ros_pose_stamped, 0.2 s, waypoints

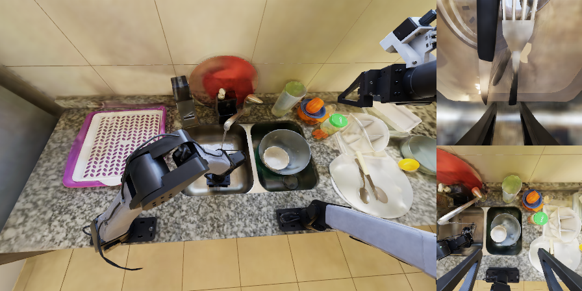R 273 -353 322, 49 1 -87, 1 -100 -1, 92. L 157 -8 -122, -17 5 -99, -5 -100 -4, 37. Camera 49 12 562, 42 -5 -91, -5 -100 3
right_pose: {position: {x: 0.2728, y: -0.3527, z: 0.3217}, orientation: {x: -0.968, y: -0.004, z: -0.251, w: 0.004}}
right_gripper: {position: 0.0920}
left_pose: {position: {x: 0.1569, y: -0.0084, z: -0.1219}, orientation: {x: -0.996, y: 0.024, z: 0.084, w: 0.021}}
left_gripper: {position: 0.0373}

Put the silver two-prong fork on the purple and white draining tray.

left_pose: {position: {x: 0.1644, y: -0.0134, z: -0.1346}, orientation: {x: -0.997, y: 0.034, z: 0.075, w: 0.005}}
left_gripper: {position: 0.0369}
